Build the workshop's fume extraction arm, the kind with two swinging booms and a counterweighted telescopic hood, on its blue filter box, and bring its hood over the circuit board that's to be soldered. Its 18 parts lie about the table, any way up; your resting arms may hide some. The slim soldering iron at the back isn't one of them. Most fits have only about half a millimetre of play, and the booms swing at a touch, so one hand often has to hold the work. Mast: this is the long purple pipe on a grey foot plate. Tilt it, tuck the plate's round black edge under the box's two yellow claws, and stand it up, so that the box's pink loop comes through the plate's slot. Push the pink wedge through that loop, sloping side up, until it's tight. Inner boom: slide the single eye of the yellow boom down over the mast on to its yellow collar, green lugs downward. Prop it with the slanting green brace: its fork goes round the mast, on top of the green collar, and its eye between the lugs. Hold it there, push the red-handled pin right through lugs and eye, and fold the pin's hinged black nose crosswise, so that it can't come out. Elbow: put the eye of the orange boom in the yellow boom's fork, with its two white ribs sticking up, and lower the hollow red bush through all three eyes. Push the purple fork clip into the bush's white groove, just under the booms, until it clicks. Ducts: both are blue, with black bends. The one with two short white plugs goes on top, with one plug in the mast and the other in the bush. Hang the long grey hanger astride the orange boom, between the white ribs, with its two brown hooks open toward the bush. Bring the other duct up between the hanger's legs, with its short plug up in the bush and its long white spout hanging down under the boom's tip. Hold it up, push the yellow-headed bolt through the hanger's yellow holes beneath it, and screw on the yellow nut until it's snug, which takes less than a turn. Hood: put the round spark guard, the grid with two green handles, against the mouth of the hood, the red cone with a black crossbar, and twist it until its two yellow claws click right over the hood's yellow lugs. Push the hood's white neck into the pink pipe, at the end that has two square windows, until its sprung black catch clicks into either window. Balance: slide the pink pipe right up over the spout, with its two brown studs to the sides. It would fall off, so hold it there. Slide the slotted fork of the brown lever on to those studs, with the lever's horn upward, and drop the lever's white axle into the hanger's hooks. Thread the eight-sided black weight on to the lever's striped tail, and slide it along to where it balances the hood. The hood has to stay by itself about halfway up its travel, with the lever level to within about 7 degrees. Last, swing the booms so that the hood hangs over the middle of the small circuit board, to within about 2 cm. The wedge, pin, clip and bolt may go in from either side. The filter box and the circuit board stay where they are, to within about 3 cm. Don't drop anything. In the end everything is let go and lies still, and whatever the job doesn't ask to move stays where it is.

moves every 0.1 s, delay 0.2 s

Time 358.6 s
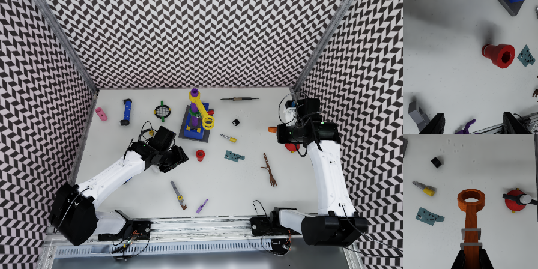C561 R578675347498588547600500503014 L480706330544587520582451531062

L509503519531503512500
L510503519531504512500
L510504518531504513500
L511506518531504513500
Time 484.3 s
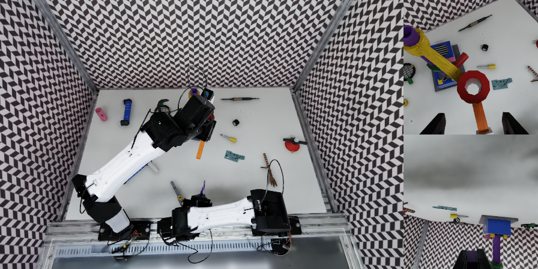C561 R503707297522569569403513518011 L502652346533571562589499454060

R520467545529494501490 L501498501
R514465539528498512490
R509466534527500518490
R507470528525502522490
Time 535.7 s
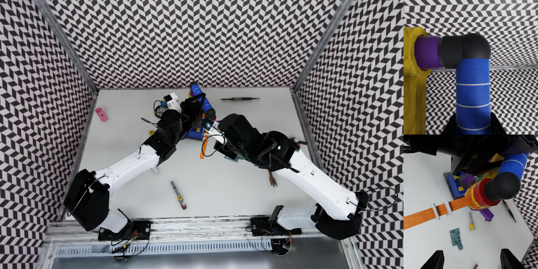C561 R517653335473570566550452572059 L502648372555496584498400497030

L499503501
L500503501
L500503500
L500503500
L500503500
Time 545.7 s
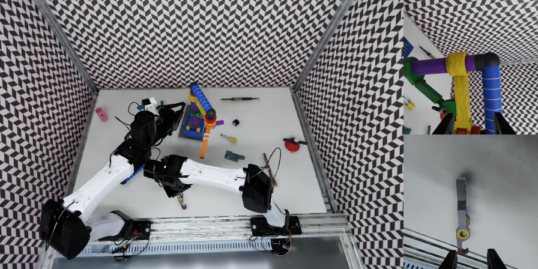C561 R478711303500600505586497550033 L483654363558515580521402504043

R493503493497499501500 L500498498
R493502495 L500496499
R495503497 L500494499
R498503499 L500493499
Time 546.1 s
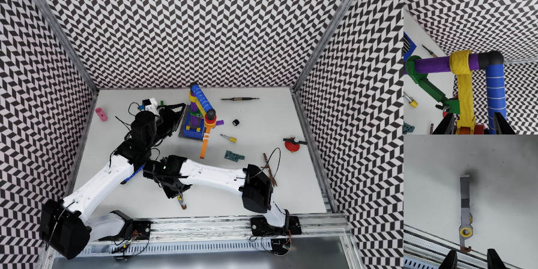C561 R478710302499600504586499551033 L484655363558517580523403505043

L500492500
L500492500
L500493500
L500496500
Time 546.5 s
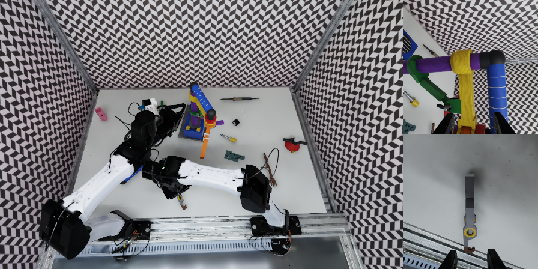C561 R477711301499600502586499551033 L484655363558518580523403505043

hold
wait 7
L505498501501499497500
L510495501501499494500
L509496502501499494500
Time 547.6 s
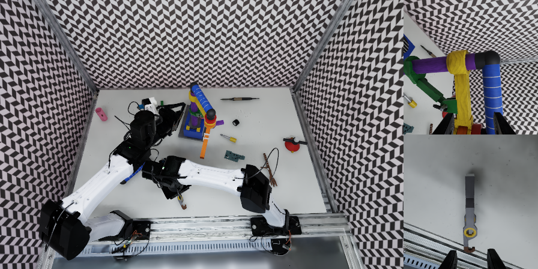C561 R477711301499600502586499551033 L484654363558517580522403504043

L511499503500498494500
L510503505500497494500
L508506505499498495500
L505507505498498497500
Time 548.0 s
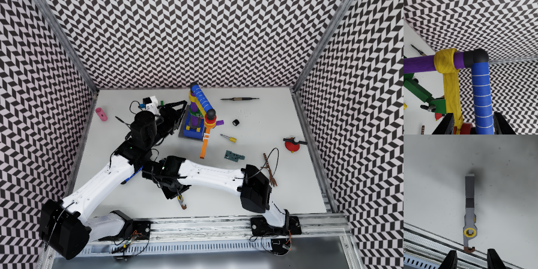C561 R477711301499600502586499551033 L486650363559511580517402500043

L502509504497498498500
L502511504497498499500
L502512504497498500500
L502512503497498500500
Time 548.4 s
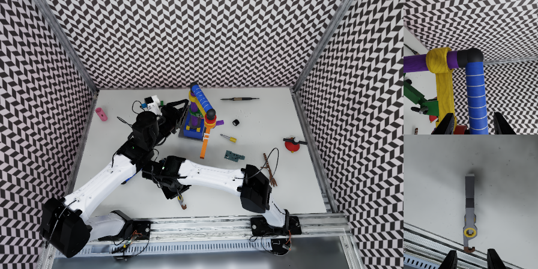C561 R477711301499600502586499551033 L487649363559508580514401499043

L502512502497499500500
L501509501
L500508500
L500507500
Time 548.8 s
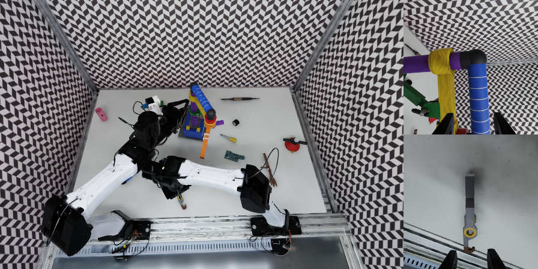C561 R477711301499600502586499551033 L487650364558508581513401500043

L500506500
L500503500
hold
hold
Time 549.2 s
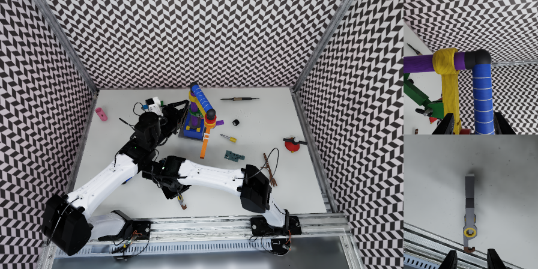C561 R477711301499600502586499551033 L487652364558509581513401501043

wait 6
R497503505499501500500 L494501499499500504500
R493507509497502500500 L488503498499500507500
R493506509497502500500 L478507494497502513500
R493502506 L469506491497504518500
R496496503 L462505486496506522500
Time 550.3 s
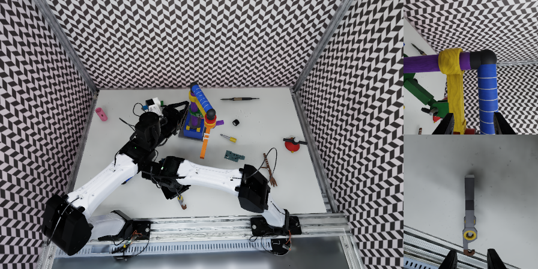C561 R476713302501600502586498551033 L486654364557513581517402504043

R496492500498500503500 L462505483496508525500
R496493500498500503500 L463506481495510527500
R498494500 L463510479494510528500
R499496500 L462513478493511529500
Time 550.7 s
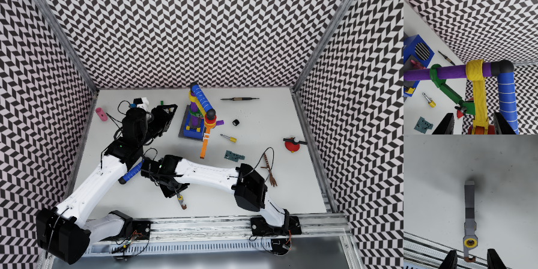C561 R475714303501600501586499550033 L474658363554528579536407509043

R500497500 L461514476492511529500
R500497500 L460513475492511529500
R500498500 L460513474492511529500
R500498500 L460515474492511529500
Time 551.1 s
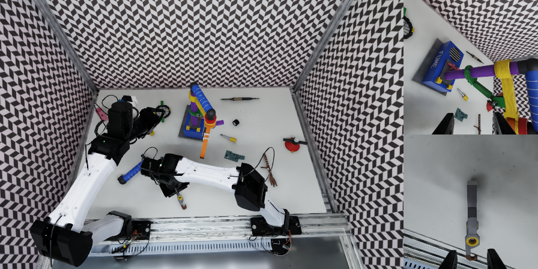C561 R475714303500600500586500550033 L461662359548548573559421513043

L460517475491511529500
R500498501 L459518476490511528500
L458518478490510529500
L456517478491509529500
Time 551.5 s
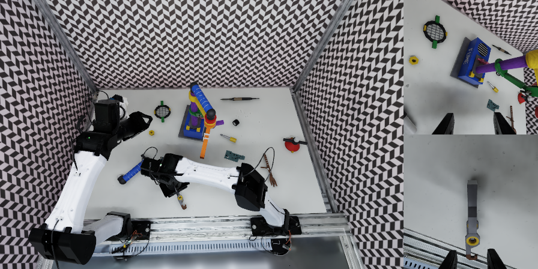C561 R475714303500600499586501550033 L448665354539565566579440513043

L456516478491509530500
L457514479492509528500
L461511481492508525500
L467508483493507522500
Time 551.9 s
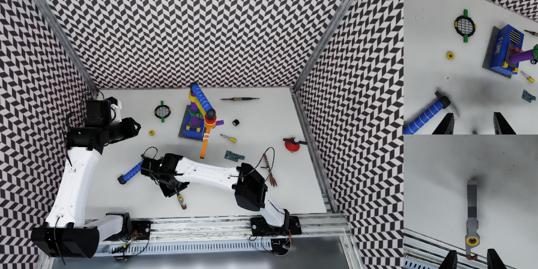C561 R475714303500600499586501550033 L436671349524578557592463511043

L478503487495505515500
L481500489496504513500
L482499490497503511500
L482499491497502511500
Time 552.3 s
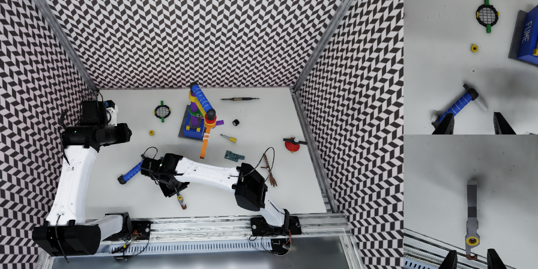C561 R475714303500600499586501550033 L427675346512585551598482507043

L484499491497502510500
L485499491497502509500
L486499492497501508500
L486499491497501507500
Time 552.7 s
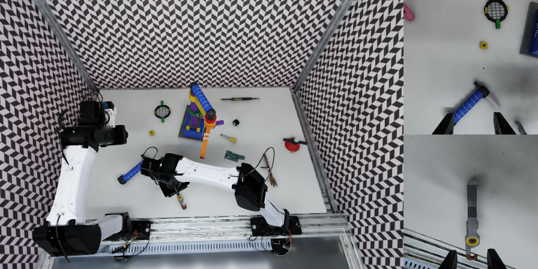C561 R475714303500600499586501550033 L424676344506587549599490505043

L487499491497501507500
L489499492497501505500
L493499492497501504500
L495499493497500503500
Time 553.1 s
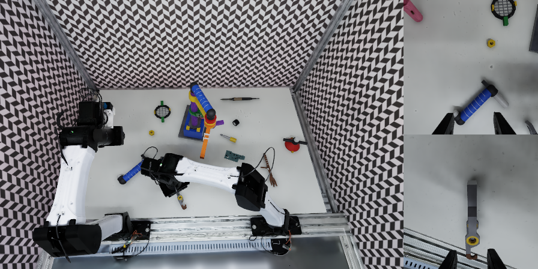C561 R475713303499600500586501550033 L420676344502587549600496504043

L496498493497500502500
L497498493
L497498493
L497497495
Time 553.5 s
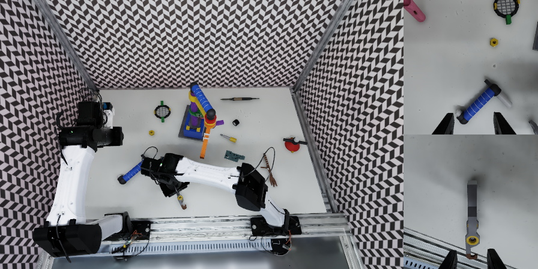C561 R475713303499600500586501550033 L420676343500588548600498503043

L498497497
L499498499
hold
hold
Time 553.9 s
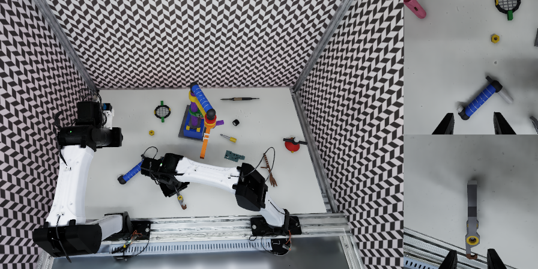C561 R475713303499600500586501550033 L419676342500589546600499503043

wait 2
R500507500
R500515501
R501521501
R502525501
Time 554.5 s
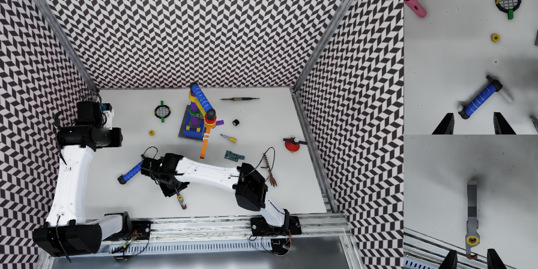C561 R475713303499600500586501550033 L419676342499589546600499503043

R500522501
R498519501
R499518500
R501519500
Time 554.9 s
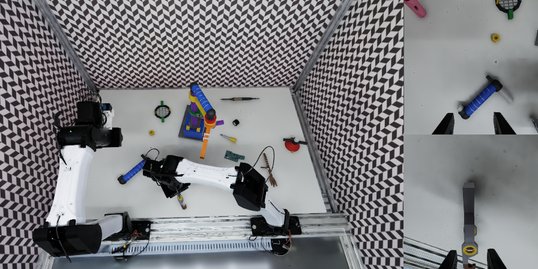C561 R476718303500600499587501550033 L419676342499589546600499503043

R501519499
R501519499
R501520499
R502519499
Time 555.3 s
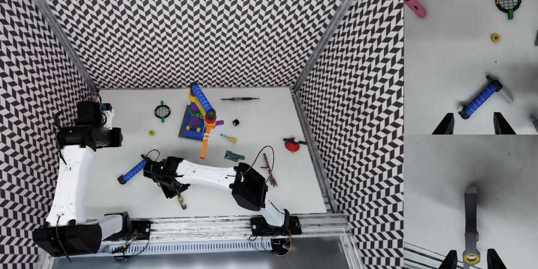C561 R475720304498600500586501550033 L419676342499589546600499503043

R502516499
R503515499
R504515498500500497500
R504515498500500496500
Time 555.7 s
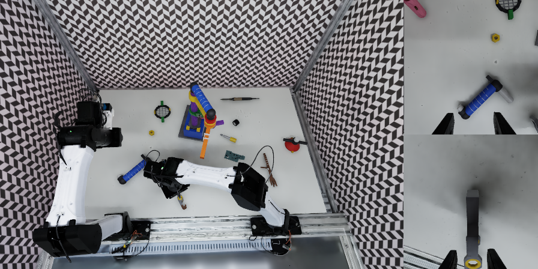C561 R474721304497600500586502550033 L419676342499589546600499503043

R505515498499500496500
R504513498499500497500
R503512498499500497500
R502510498
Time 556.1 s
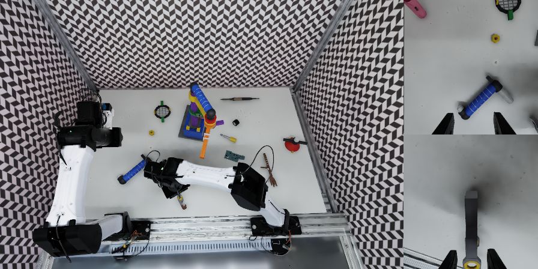C561 R475722304498600501586502550033 L419676342499589546600499503043

R500507499
R500503500
hold
hold
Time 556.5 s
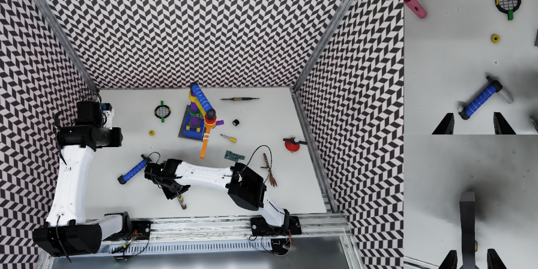C561 R476725304500600500586500550033 L419676342499589546600499503043

hold
R500499500500500500468
R500499500500500500468
R500499500500500500488
R499499500500500500490
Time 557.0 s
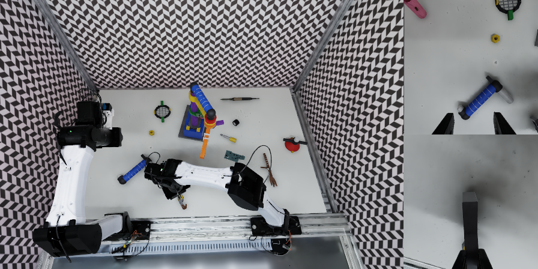C561 R476725304500600500586500550012 L419676342499589546600499503043

R499499500500500500490
R499499501500500501490
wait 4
R500492499
R500486499
R501471501503498502490
R502458503505497505490
R505441504510493509490
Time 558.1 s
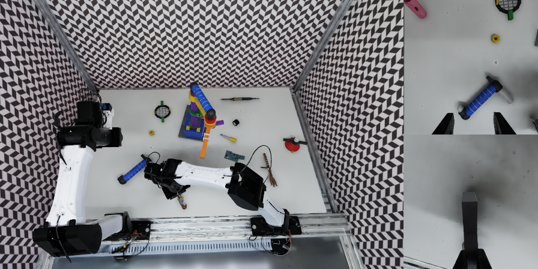C561 R475725304500600500586500550011 L419676342499589546600499503043

R507425506515490514490
R508416506518487518490
R509419504519485517490
R509425503518485516490
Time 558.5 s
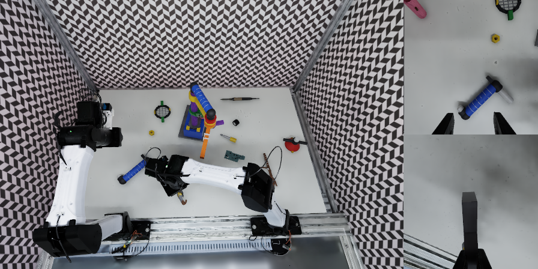C561 R476710306491599508584503555011 L419676342499589546600499503043

R507430504518485516490
R509431505518486517490
R511428506518486518490
R513427506518486520490
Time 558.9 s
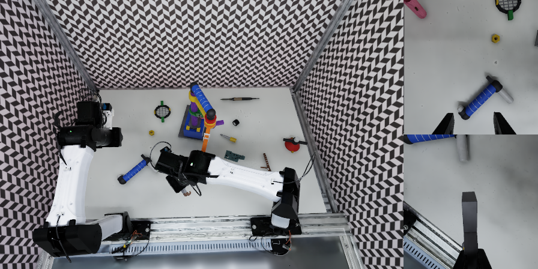C561 R479687307472594521575507566011 L419676342499589546600499503043

R515427507518486521490
R517431508517487522490
R517433509516487523490
R516439508515487525490
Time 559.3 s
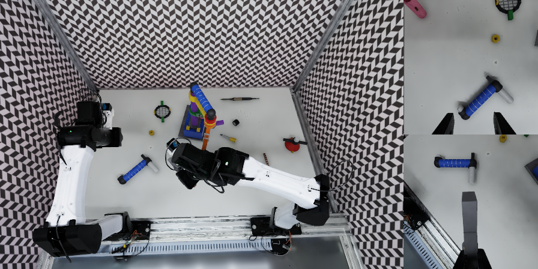C561 R484667308452583530564509576011 L419676342499589546600499503043

R515442507514486526490
R512449509514486527490
R509451510515486528490
R504458510515486527490
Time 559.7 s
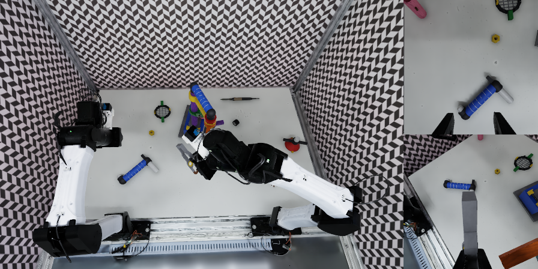C561 R493652313435567535556512582011 L419676342499589546600499503043

R501460510515486526490
R499463510515486525490
R500465510516487525490
R504468514518487525490
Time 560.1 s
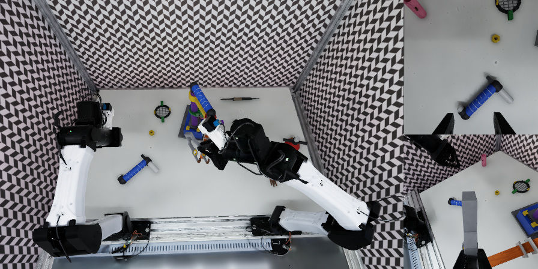C561 R498646320421550535548515586011 L419676342499589546600499503043

R507467517521488526490
R509468517523488525490
R507468511523488523490
R503467501521488518490
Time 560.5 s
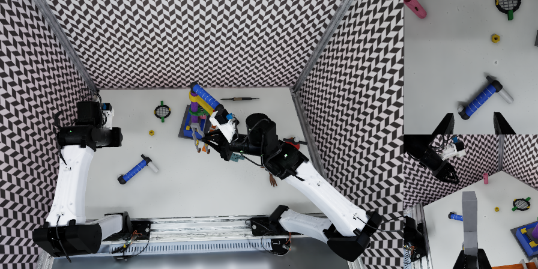C561 R501646328412533534541517590011 L419676342499589546600499503043

R503467497520489516490
R504470496519490514490
R506476496516492511490
R506480495515493509490
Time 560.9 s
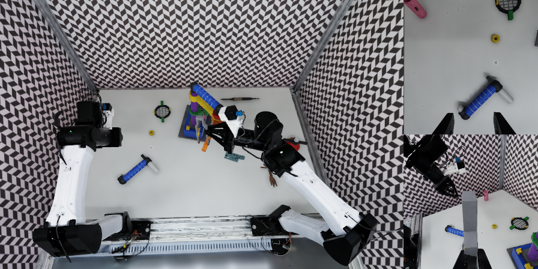C561 R503645333407518533535513593011 L419676342499589546600499503043

R505481494514493508490
R505484495513494507490
R504485494511495506490
R504487495511495506490
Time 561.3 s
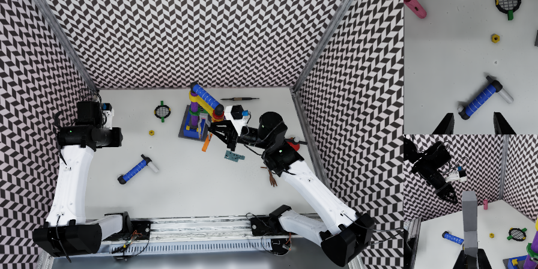C561 R505643336405508531531507595011 L419676342499589546600499503043

R505489496511495505490
R505491497510496505490
R502490495508496504490
R500490493507496503490
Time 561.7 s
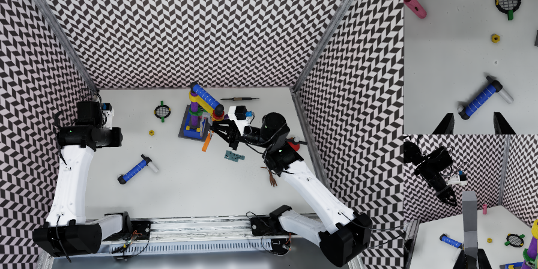C561 R507643337405503529530503595011 L419676342499589546600499503043

R500490493506497503490
R500491494505497503490
R501492494505497502490
R501493495504498502490
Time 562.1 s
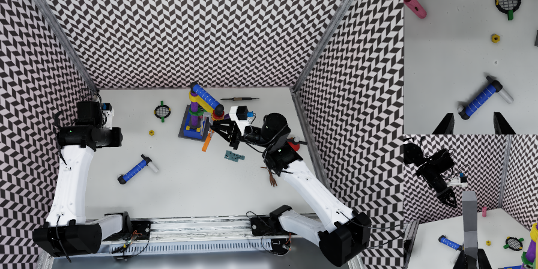C561 R507642337404501528528501596011 L419676342499589546600499503043

R501494496502499501490
R501496497
R501497498
R501497498
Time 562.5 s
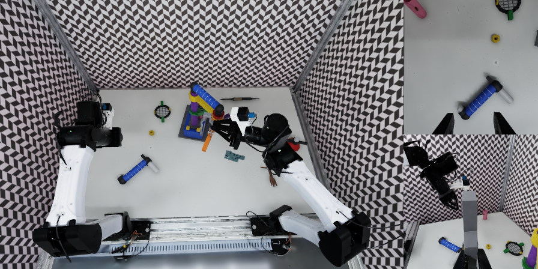C561 R507641336404499526526498596011 L419676342499589546600499503043

R501498499
hold
hold
hold
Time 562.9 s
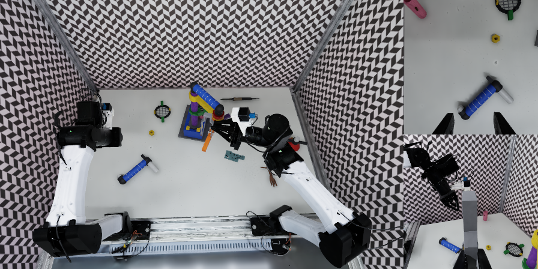C561 R507640335403498526526497596011 L419676342499589546600499503043

hold
L512494496504503498500
L526489493507506496500
L537484490511508494500
L543482487512509492500
L541484487511508492500
L541485489511508491500
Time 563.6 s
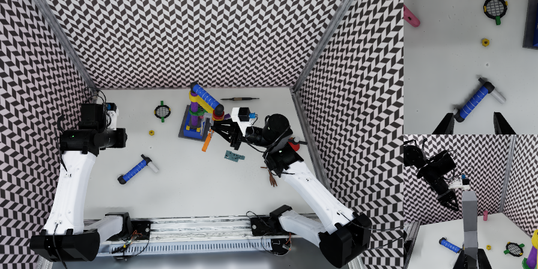C561 R507640335403498526526498596011 L426672341504585552600497497043

L541486490511508491500
L539486490511507491500
L539484491511507491500
L539483492512507491500
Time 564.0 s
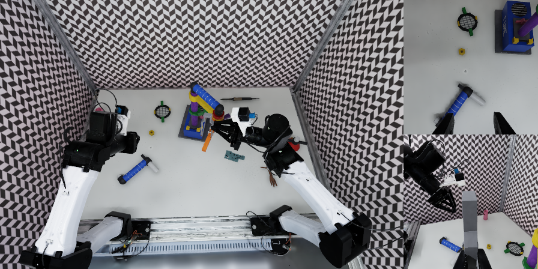C561 R507641335404499526526498596011 L440666337516578561598491484043

L536484493511506492500
L535484493512505492500
L536482493513505492500
L534482494513504492500
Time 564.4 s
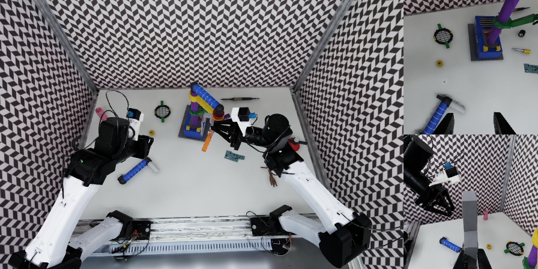C561 R507641335404499526526498596011 L454661334530569566595486472043

L534481495513504491500
L534480496513504491500
L534480495513504491500
L535478495514504491500
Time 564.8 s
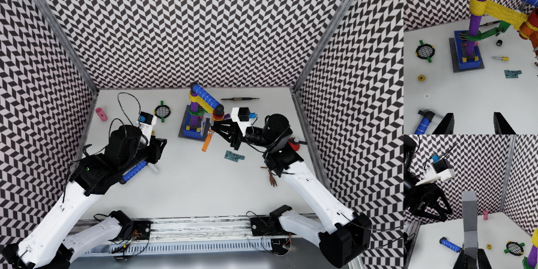C561 R507641335404499526526498596011 L466656331541559570590484460043

L535478495514504490500
L533479496513504491500
L523484499510502493500
L520487500508501494500
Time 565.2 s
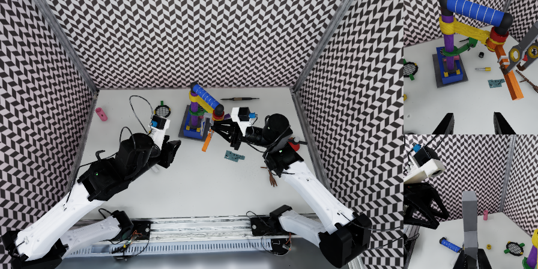C561 R507641335404499526526498596011 L479650327551547572585484450043

L518490500507501495500
L518492499507502495500
L516495499506502496500
L513495499505501497500
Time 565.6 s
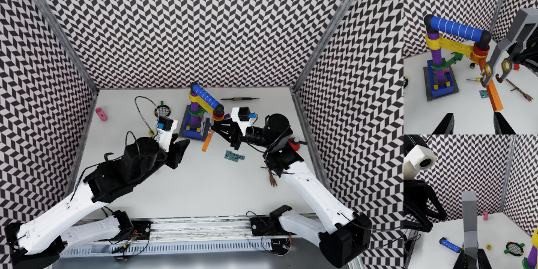C561 R507640335404499526526498596011 L486646327556539573582483446043

L512496499505501498500
L511496499505501498500
L510496499505501498500
L510497499505502498500
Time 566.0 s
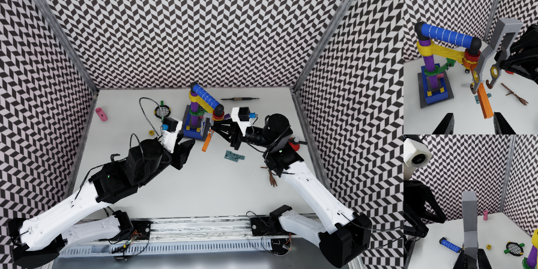C561 R507640335404499526526498596011 L489645326559535573581482444043

L509499499504502499500
L506501500503501500500
L504502500
L503502499
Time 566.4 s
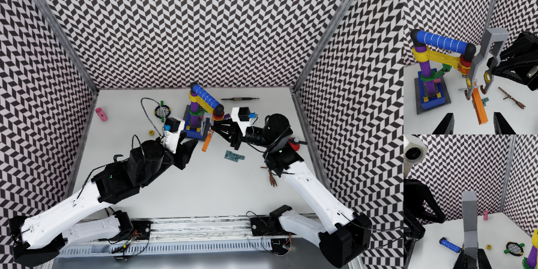C561 R507640335404499526526498596011 L492643326560531573579482442043

L502502499
L502503500
L502503500
hold
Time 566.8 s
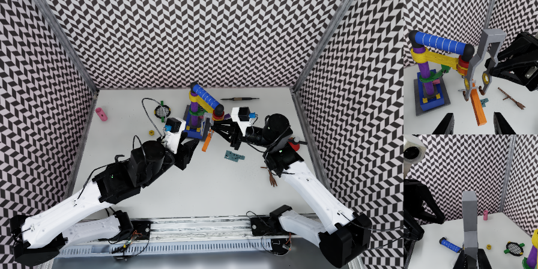C561 R507640335404499526526498596011 L493643326561531573579483441043

hold
hold
hold
hold
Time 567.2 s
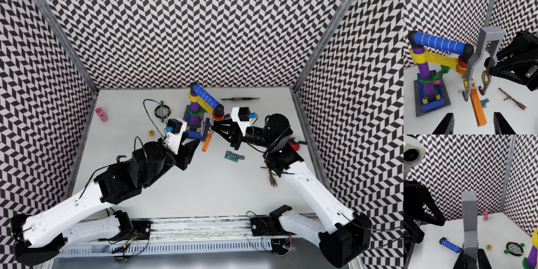C561 R507640335404499526526498596011 L493643326561530573579484441043

hold
R503500504500503500490
R506501507500506501490
R509501510500508501490
R509501510500509501490
R509502509500509501490
